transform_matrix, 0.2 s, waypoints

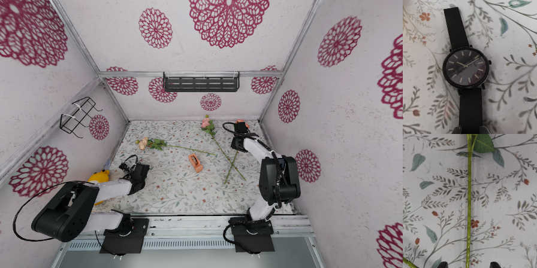R 410 -307 104, 44 -19 -88, -40 -92 1, 36. L 256 354 17, 49 56 -67, 76 -65 2, 18. Camera -62 -60 797, 64 0 -77, -1 -100 0
right matrix: 0.809 -0.395 0.435 0.410 -0.345 -0.919 -0.194 -0.307 0.476 0.007 -0.879 0.104; gripper: 0.036
left matrix: 0.421 0.761 0.494 0.256 0.516 -0.648 0.560 0.354 0.746 0.019 -0.666 0.017; gripper: 0.018

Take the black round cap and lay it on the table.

right matrix: 0.799 -0.402 0.447 0.412 -0.351 -0.916 -0.196 -0.308 0.488 0.000 -0.873 0.109
left matrix: 0.434 0.767 0.474 0.251 0.506 -0.642 0.576 0.357 0.746 -0.010 -0.666 0.014; gripper: 0.000
